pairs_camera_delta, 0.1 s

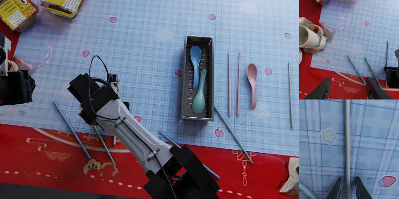R -106 52 760, 2 14 99, 100 -1 -2, 24. L -303 -34 564, -2 -17 99, 100 -7 1, 58. Camera 754, -1 -30 -95

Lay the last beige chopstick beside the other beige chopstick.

R: position x=-5 y=-5 z=-3 rotation rx=+1.0 ry=-1.0 rz=+0.4 grip=-24 | L: position x=+0 y=+0 z=+0 grip=+1
